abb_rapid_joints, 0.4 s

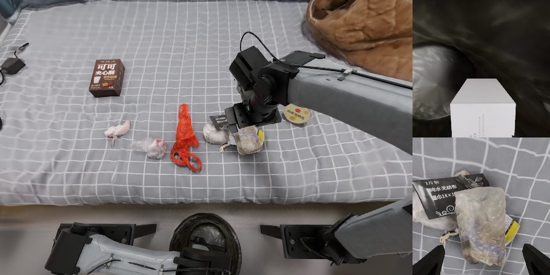R joints 33 103 78 -55 4 19, 317 -119 644, 18 3 -98, 23 -97 1, 92. L joints -101 187 81 27 23 1, -127 10 169, -42 -10 -90, -88 28 38, 41. Camera 57 -3 1113, 41 1 -91, 0 -100 -1
T_ROB_R: MoveAbsJ [32.9,103.2,78.0,-54.8,4.0,19.0], vmax, fine, tool0;
T_ROB_R: g_MoveTo 92.2;
T_ROB_L: MoveAbsJ [-101.3,186.6,80.8,27.4,23.3,1.2], vmax, fine, tool0;
T_ROB_L: g_MoveTo 40.7;

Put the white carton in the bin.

T_ROB_L: MoveAbsJ [-101.5,198.7,93.0,25.8,23.1,0.9], vmax, fine, tool0;
T_ROB_L: g_MoveTo 38.5;
